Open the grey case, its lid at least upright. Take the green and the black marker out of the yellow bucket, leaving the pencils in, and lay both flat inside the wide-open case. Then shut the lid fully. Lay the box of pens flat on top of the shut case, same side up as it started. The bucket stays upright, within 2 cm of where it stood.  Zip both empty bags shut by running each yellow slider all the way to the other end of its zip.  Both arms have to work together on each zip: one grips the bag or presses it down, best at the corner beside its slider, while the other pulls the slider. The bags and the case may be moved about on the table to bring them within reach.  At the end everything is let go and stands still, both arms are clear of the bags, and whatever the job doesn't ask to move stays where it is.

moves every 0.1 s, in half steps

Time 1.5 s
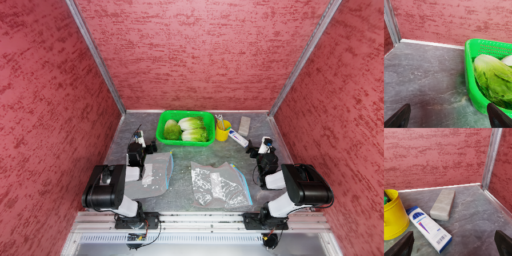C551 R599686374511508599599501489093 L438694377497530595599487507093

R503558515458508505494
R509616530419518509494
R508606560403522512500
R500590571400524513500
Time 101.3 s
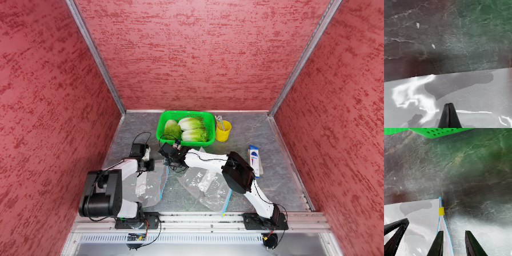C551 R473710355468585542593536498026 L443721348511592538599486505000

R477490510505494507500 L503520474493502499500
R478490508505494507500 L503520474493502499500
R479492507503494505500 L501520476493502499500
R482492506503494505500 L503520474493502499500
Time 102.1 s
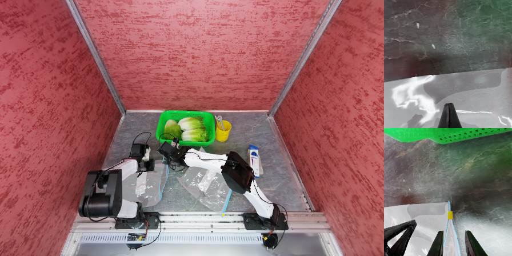C551 R471709356465583543592538502026 L443721348511592538599486505000

R497502498 L501518476491502498500
L504518475491502498500
L504518475491502498500
L504518475491502498500
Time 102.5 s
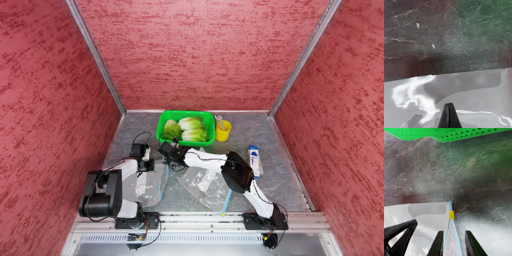C551 R470709356464583542592539502026 L443721348511592538599486505000

L504518475491502498500
L504518475491502498500
R494516511508506499500 L504518475491502498500
R488528518516508500500 L504518475491502498500
R484534526520510501500 L503518474491502498500
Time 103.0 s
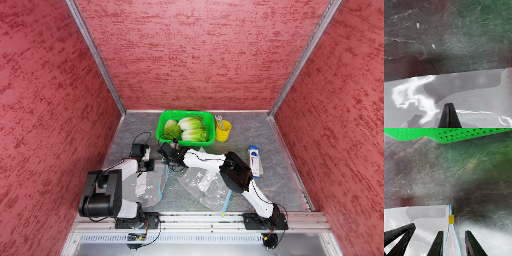C551 R469712358465582545592539502026 L443721348511592538599486505000

R489524524518510499500 L504518475491502498500
R489518514514508501500 L504518475491502498500
R488512506512506502500 L503518474491502498500
R486512502509506502500 L504518475491502498500
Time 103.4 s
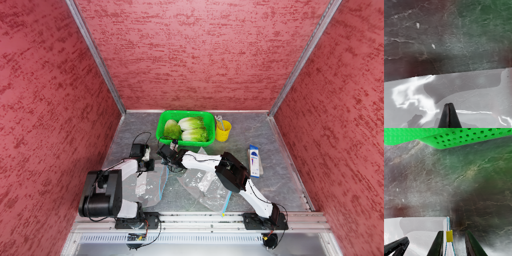C551 R468715360466580550592538502026 L443721348511592538599486505000

R488514498507504501500 L504518475491502498500
R488516498504504501500 L504518475491502498500
R488512498504504501500 L504518475491502498500
R487510500506504502500 L503518474491502498500
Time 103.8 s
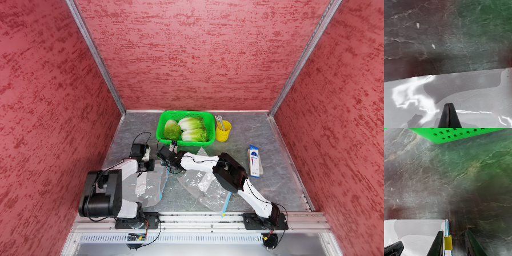C551 R467719360466580550593538502026 L443721348511592538599486505000

R488504498506504502500 L504518475491502498500
R491500498506504502500 L504518475491502498500
R494496498504504501500 L504518475491502498500
R494494498504504501500 L503518474491502498500
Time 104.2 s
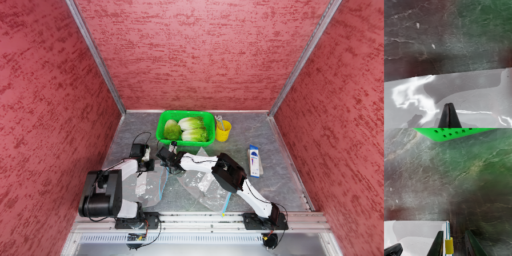C551 R466719361466579550592538502026 L443721348511592538599486505000

R497496498504504501500 L504518475491502498500
R497498498 L504518475491502498500
L504518475491502498500
L504518475491502498500
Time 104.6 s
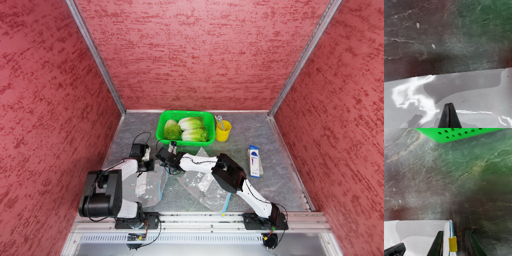C551 R466719360466578552592538502026 L443721348511592538599486505000

L504518475491502498500
L504518475491502498500
L504518475491502498500
L503518474491502498500
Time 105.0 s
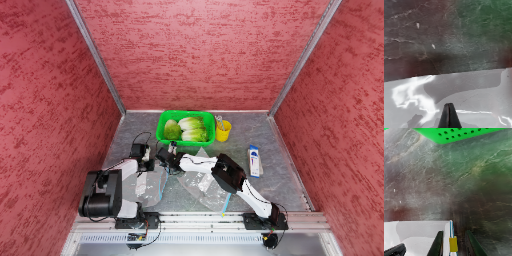C551 R466719360467578553592539501026 L443721348511592538599486505000

L504518475491502498500
R504496501500500500474 L504518475491502498500
R506488502500500500474 L504518475491502498500
R507490501498500499491 L503518474491502498500
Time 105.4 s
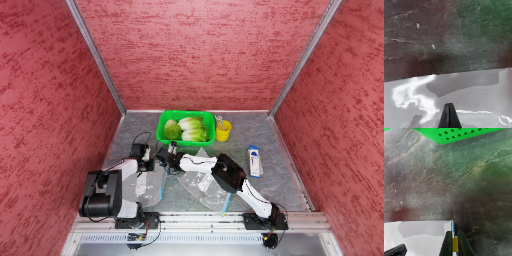C551 R466719360466578553592539501008 L443721348511592538599486505000

R507490501498500499493 L503520474491502498500
R508486483498502499493 L503520474491502498500
R511484467500504500493 L503520474491502498500
R512478440 L503520474491502498500
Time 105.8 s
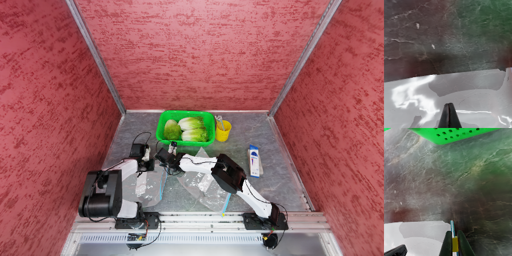C551 R466719360466577554591540499008 L443721348511592538599486505000

R513472413498502499494 L503520474491502498500
R513466390 L503520474491502498500
R512464379495498493494 L501520476490502500500
R512470405495498493494 L501520476490502500500
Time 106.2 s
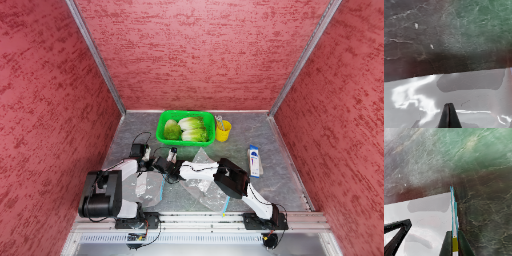C551 R466716348468576556591541497008 L444721348512592539599485505000

R514472409495496493494 L500520474492502501500
R513470406494496495494 L501520476492502501500
R514474422495496496494 L501520476490502500500
R514472414494496495494 L501520476491502498500
